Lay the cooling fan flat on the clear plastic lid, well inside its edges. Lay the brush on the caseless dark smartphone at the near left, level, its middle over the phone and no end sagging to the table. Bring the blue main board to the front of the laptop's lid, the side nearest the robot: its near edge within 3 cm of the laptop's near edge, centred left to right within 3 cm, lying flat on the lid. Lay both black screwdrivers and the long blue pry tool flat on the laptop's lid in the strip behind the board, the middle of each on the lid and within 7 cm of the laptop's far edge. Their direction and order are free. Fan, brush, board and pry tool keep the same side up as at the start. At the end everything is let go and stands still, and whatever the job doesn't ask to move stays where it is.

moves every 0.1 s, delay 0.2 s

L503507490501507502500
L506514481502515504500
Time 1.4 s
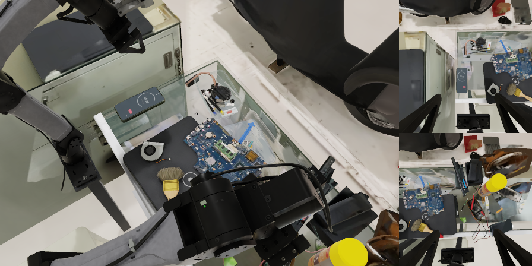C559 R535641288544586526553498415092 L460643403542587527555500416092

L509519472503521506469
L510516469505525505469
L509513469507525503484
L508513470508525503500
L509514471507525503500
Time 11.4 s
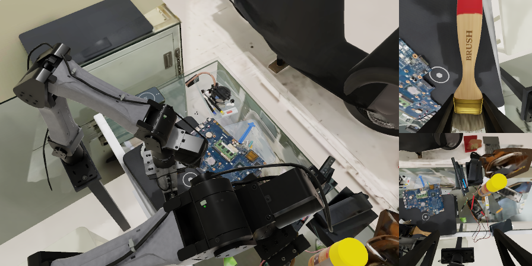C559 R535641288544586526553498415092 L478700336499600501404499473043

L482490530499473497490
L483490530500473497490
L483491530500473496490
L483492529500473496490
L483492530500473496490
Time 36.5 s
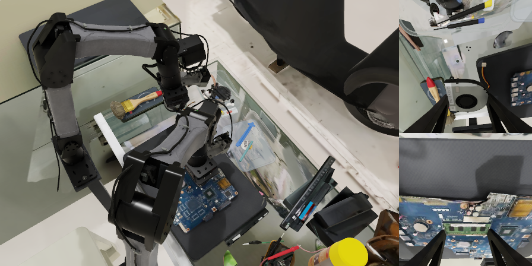C559 R499709340498600497561499421071 L483697394506600503535501406063

R498497495
R498497495
R498497495
R498497495
R498497495502500499514
R498497495502500499514
R498497495501500499511
R499497494
R499497494
R499497494
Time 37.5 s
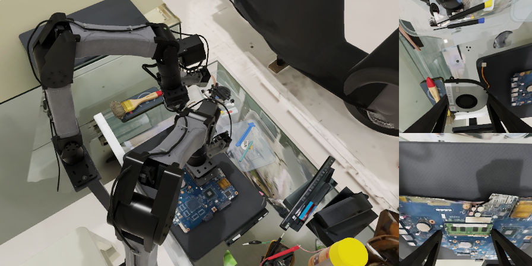C559 R499709341499600499562500421083 L483697394506600503535501406063

R500485495
R500473496
R509467506501499499500
R519460518502496498500
R521465520503496497500
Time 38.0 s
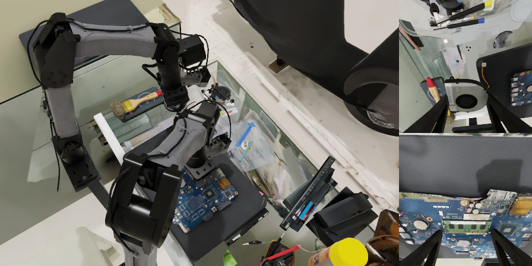C559 R498709339499600499562500421083 L483697394506600503535501406063

R526481520501493497500
R528500516498491498500
R533506521499489497500
R526502517500491497500
R527499521500490497460
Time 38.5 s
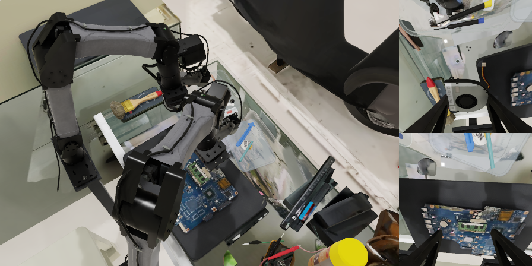C559 R505699349502600506564504423083 L483697394506600503535501406063

R531499527500489496460
R537501532500488496468
R528503519498491497488
R527503516498490497494
R528502517498490497500
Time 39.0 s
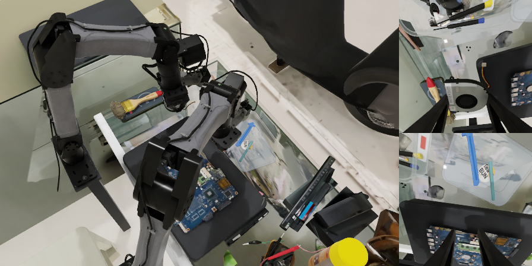C559 R517701361504599510571504430036 L483697394506600503535501406063

R531502523499489497500
R532504522499489497500
R528505516498490497500
R523505513498490498500
R515504506497492499500
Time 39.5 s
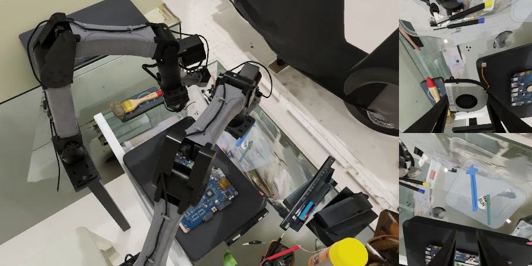C559 R527702371507599514577503436034 L483697394506600503535501406063

R513505504497493499500
R511505502497494499500
R512506503498494499500
R512506502498495499500
R511505502498496500500
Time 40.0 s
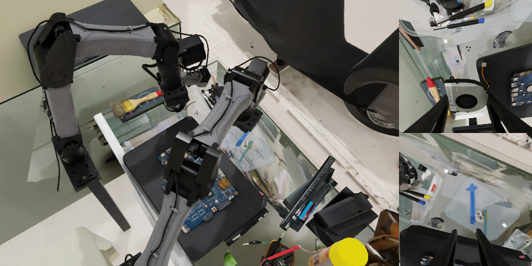C559 R532703377508598515581502441034 L483697394506600503535501406063

R509504500497496500500
R506507498497497500500
R504510496496497501500
R504512496496497501500
R504511496497497501500
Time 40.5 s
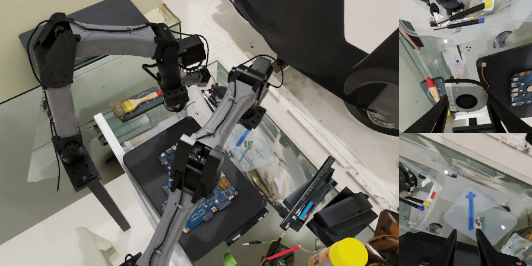C559 R535704379509598516582502443034 L483697394506600503535501406063

R503509495497498501500
R503505495498498500500
R503505495498498500500
R503504496498498500500
R505498498
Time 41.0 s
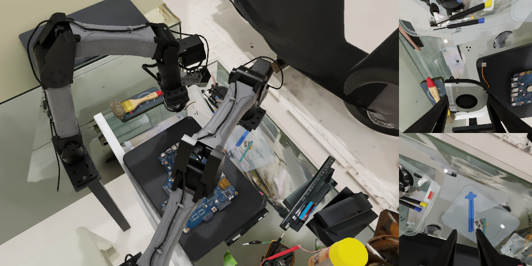C559 R535706378508599514582502443034 L483697394506600503535501406063

R505497500
R504498500
R502500500
R500503499
R500503499
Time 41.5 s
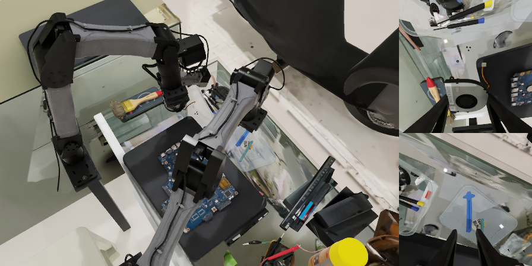C559 R536706378508599514583501445034 L483697394506600503535501406063

R499505498
R499504498
R499502498
R500502499
hold
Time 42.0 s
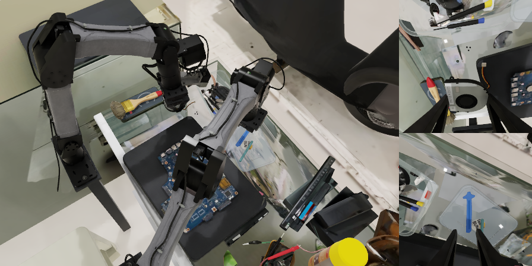C559 R536706378508599514584501445034 L483697394506600503535501406063

hold
R502506498499500501500
R504511497498500501500
R504517497497500502500
R504519498497500502500
R502516499
R501510500
R501507501499500501500
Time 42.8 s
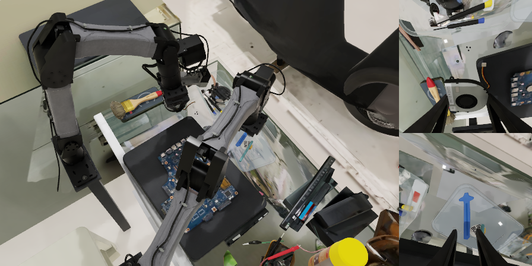C559 R537712377506599510583501445034 L483697394506600503535501406063

R502503504
R503505504
R499507498
R499508499
R501505502500500500500
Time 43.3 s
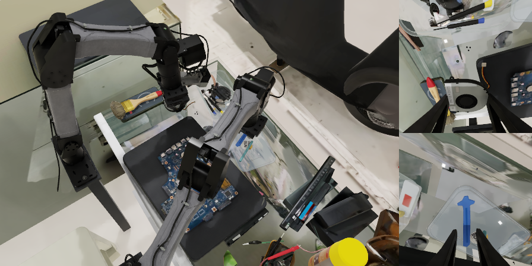C559 R537716377505600508583500445034 L483697394506600503535501406063

R502503502
R502503503
R500503501
R500503500
R500503500
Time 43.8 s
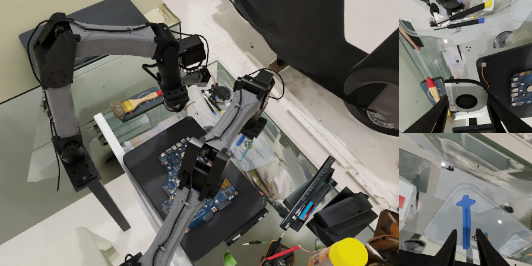C559 R537717377505600508583500445034 L483697394506600503535501406063

R500503500
R500503500
R500503500
R499503499
R499503499
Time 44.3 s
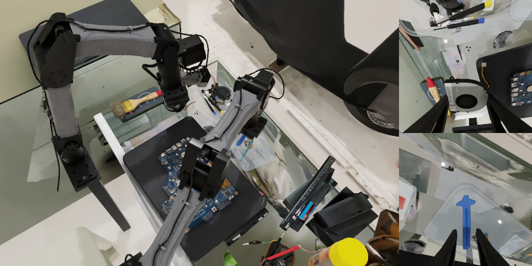C559 R538717377505600508583500445034 L483697394506600503535501406063

R499503499
R499503499500500501474
R499503499500500501474
R498503500500500501488
R498503500500500501490
R498503500500500501490
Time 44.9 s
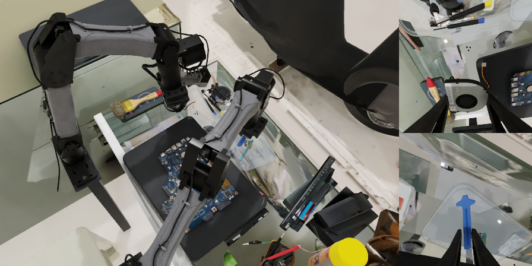C559 R538717377505600507583499445018 L483697394506600503535501406063

R498503500500500501490
R498503500
R498503500
R498503500
R498503500
R498503500
R498503500
R498503500
R498503500
R498490500502500500490
R498478500504500499490
R498464499505500498490
R498449498507500497490
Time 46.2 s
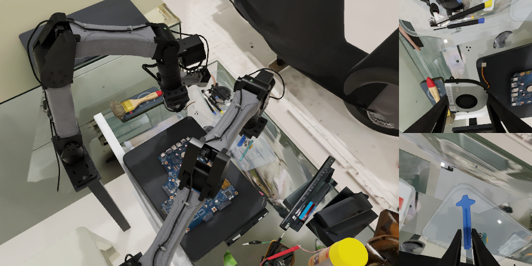C559 R538717377505600507583500445019 L483697394506600503535501406063

R499445495507496497490
R498441490506492497490
R498446487505486498490
R497456483503480499490
R494466479502476500490
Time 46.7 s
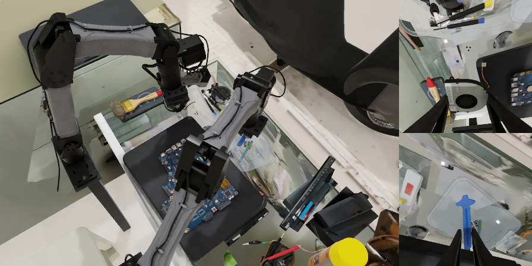C559 R537710374506600508585499448019 L483697394506600503535501406063

R492470477502473500490
R492469479505472499490
R496467485509471498490
R498467488511471497490
R499469489512471496490
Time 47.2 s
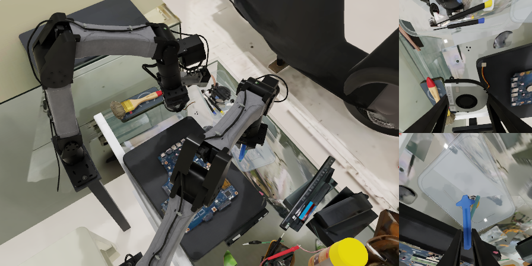C559 R534708361499600500596501473019 L483697394506600503535501406063

R497471488513471496490
R497472488513471495490
R498472489514471495490
R499473489514471494490
R498474489513471495490
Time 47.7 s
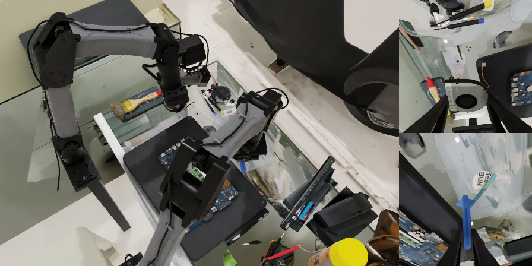C559 R532707350497600501600503503019 L483697394506600503535501406063

R497475488511471496490
R497476490510470497490
R496479490508470498490
R496481491507472499490
R495483492506474500490
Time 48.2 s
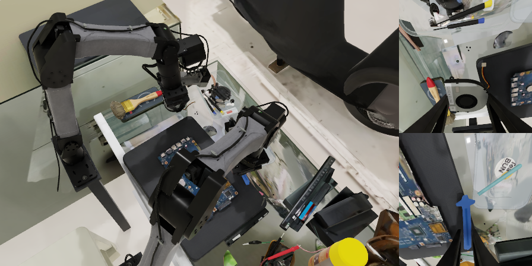C559 R530705341496600503594503535018 L483697394506600503535501406063

R494489493506481500490
R493493494506488501490
R493495496506494500490
R497491502508497499490
R500490507509498498490
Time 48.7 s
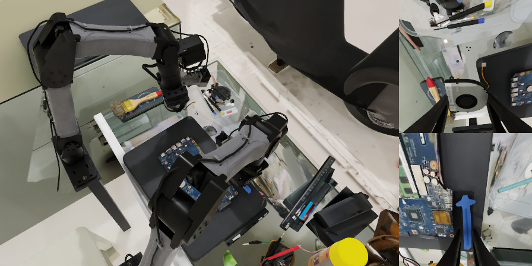C559 R529708333491600499580507559019 L483697394506600503535501406063

R501488509509499497490
R501488510509499497490
R501489510508499497490
R501492510508500498490
R501495510508500498490
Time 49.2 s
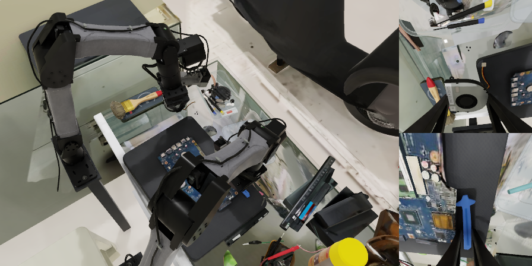C559 R528711332491600499579508561019 L483697394506600503535501406063

R500495510508500498490
R501495509507500498490
R500494509506500498490
R500494509506500498490
R500494509506500498490
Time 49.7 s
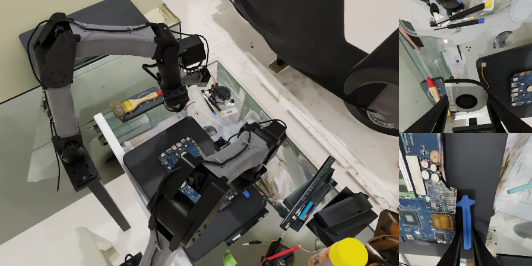C559 R528711332491600501579507561019 L483697394506600503535501406063

R501494508506500498490
R500494508506500498490
R500494508506500498490
R500494508506500498490
R500493508506500498490
R500493508506500498490
R501494508505500498490
R503495509505500498490
R505495509506500498490
R507496509506500498490
R507496509506500498490
R507496509506500498490
R507496509505500498514 L514500496
R506496509505500498509 L528501491500501499490
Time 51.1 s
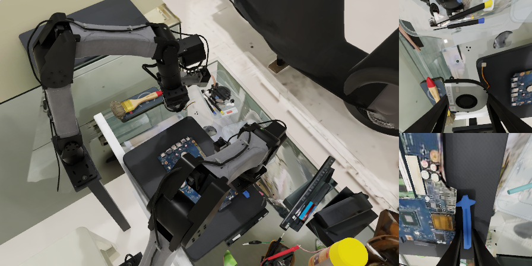C559 R528711332491600501579506561018 L483697394506600503535501406063

R507496509505500498507 L531501491
R509489511506500496500 L535502486
R509481511506500496500 L536502486500500500490
R509474511506500497500 L541501485
R508474510506500497500 L527502486
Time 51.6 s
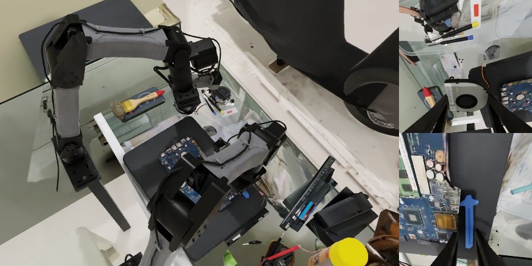C559 R527711331489599501579508561028 L492697392508600504533501406063

R504469503504500498500 L525503486499499503490
R498465495 L524504486499499504490
R497457492 L532504484499499503490
R496459492 L522505485499499504490
R496459480 L521505485499499505490
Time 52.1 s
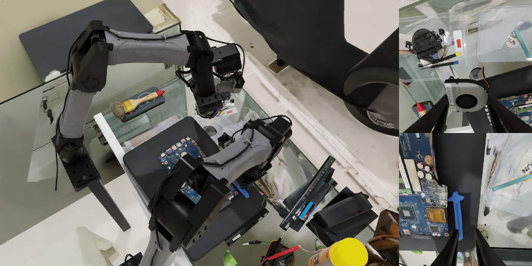C559 R531707334493600505579502561028 L510697387513599504531500405063

R496460468 L523504485499499505490
R497460459 L531505484500499504490
R494466452 L528508482500500503490
R491474450500497503500 L523510482500500503490
R489479455500497503500 L517509486500499503490
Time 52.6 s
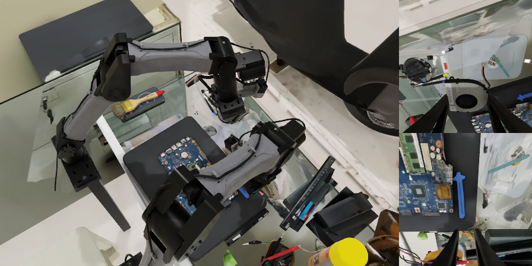C559 R535698326496600507581500559028 L526697382516599504530499405063

R489481459500497503500 L511515491500499504490
R488481465501496502500 L504520493500499506490
R487481470501496502500 L499523494500499507490
R486482479501497502500 L498519495500499507490
R486483482501497502500 L496515496500499506490
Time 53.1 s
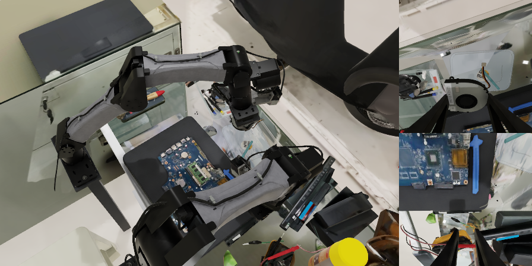C559 R537695311494600506581501559028 L535699378519598503529498404063

R485484483501497502500 L495512496500499505490
R486485482 L493513497500499506490
R486484484 L494514497500499506490
R485485487 L493515497500499506490
R485485488 L494513497501499505490
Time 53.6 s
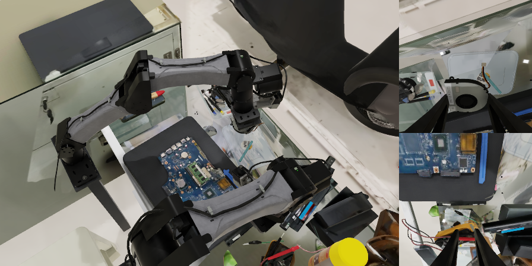C559 R538693304494600506580501560028 L536703378516599503530498405063

R485485487 L494510497501500505490
R485485487 L494509497501500505490
R484486489 L494509497501500505490
R484486493 L494509497501500505490
R484487495 L494509497501500505490
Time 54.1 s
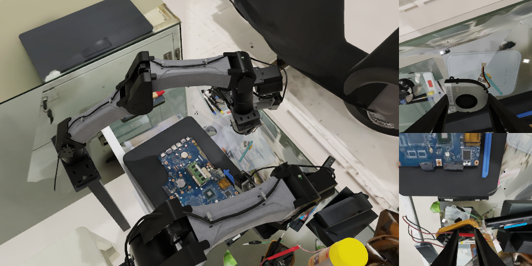C559 R539692300494600506580501561028 L536704378515599503530498405063

R484487496 L494507498501500504490
R484487496 L496504499
R485487496 L497501501
R487488497 L498500501
R490493499
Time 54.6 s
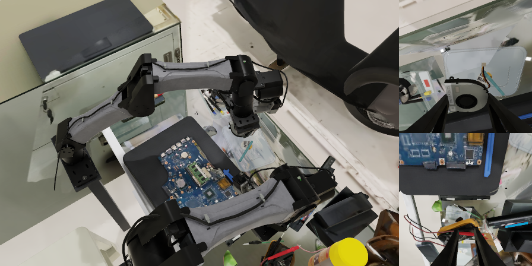C559 R538691299494600506579501561028 L535706377512599503530500404063

R494498500
R497501501
R499501502
hold
hold
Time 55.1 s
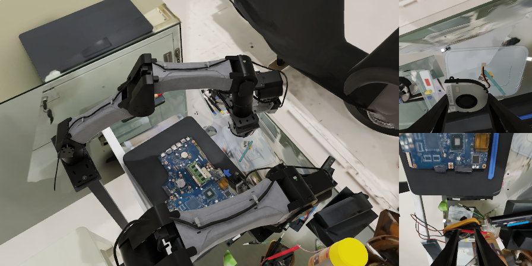C559 R535689298493600506579502561028 L534706377511599504530500405063

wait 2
L500505500
L500510500499500502490
L500516500
L502519500499500503490
L502519500
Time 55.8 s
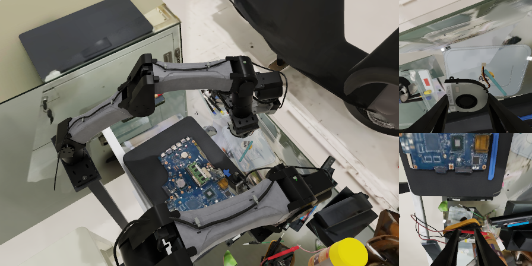C559 R534689299492599507579502561028 L534708377510599503530500405063

L503515500
L503510500499500501490
L504509500
L504511500499500501490
L502510500
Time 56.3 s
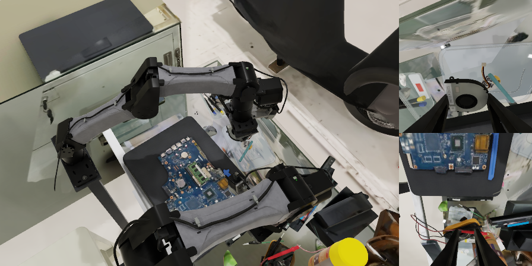C559 R534689299492599507579502561028 L533713377506600503530501405063

L503508500
L502507500500500500490
L502506500
L502506500
L502506500
L502506500
L502506500
L502506500
L502504500
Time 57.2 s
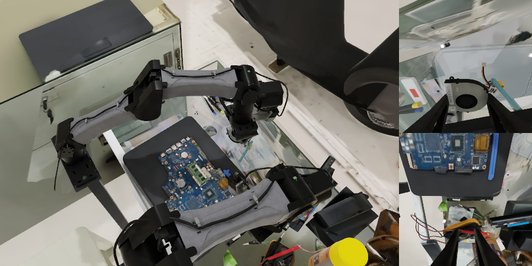C559 R534689299492599507579502561028 L534716377504600503530501405063

L502503500
L501503500
L501503500
L501503500
L501503500500500500514
L501502500500500500512
L501502500500500500509
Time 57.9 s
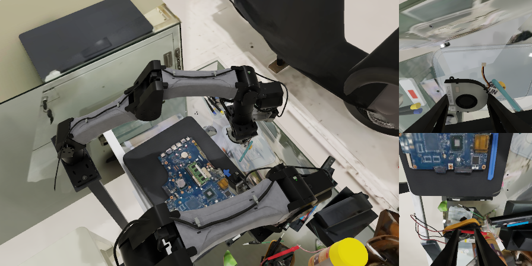C559 R535689299492599507579502561028 L533716377504600502530501405063

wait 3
L500489500500500499500
L500477500500500496500
L501463500501500494500
L502450500501500491500
L500441503501500489500
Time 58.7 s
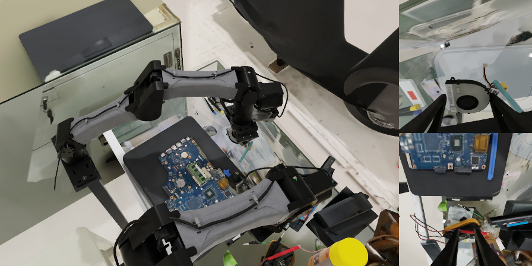C559 R535689299493599507579502561028 L534717377504600503530501405074

L498432507502501487500
L498435510503509488500
L499443513504516489500
L497456515505522492460
L493464519505524495460
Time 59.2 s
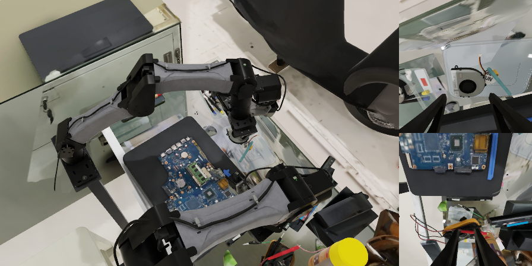C559 R535689299493599507579502561028 L532708377508600503527501404074

L491465524506526495460
L491463526506526494480
L490463526506527494490
L493462526506528493500
L493462525506528493500
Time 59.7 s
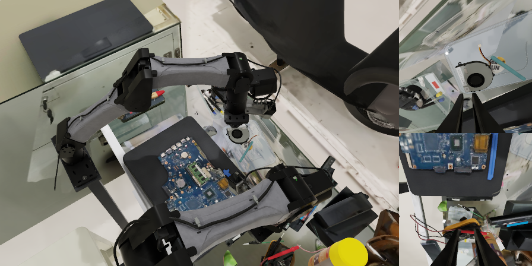C559 R535689299493599507579502561028 L529708381507600503499503400016

L492463525506528493500
L492463524506528494500
L492463525506528494500
L493463524505528493500
L491464524505528494500
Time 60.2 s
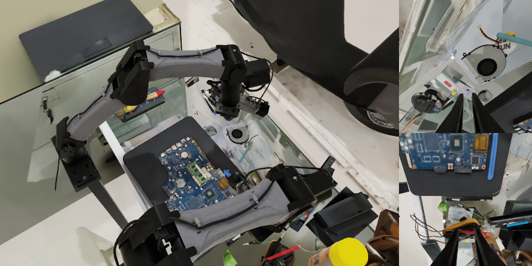C559 R535689299493599507579502561028 L525708387506600504471505405016

L491464524505528494500
L491465524505528494500
L491467522504528495500
L491467520504528495500
L492469518503523495500
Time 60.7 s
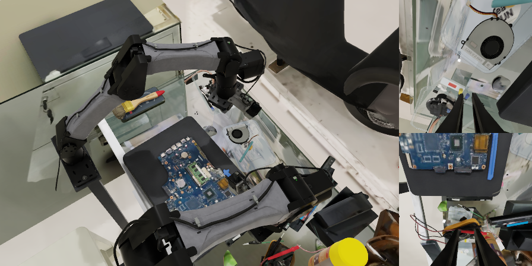C559 R535689299493599507579502561028 L522708395507600504440508421016

L492471515502517495500
L493472513502512495500
L495471511501508494500
L497472509501505494500
L498474507501503495500
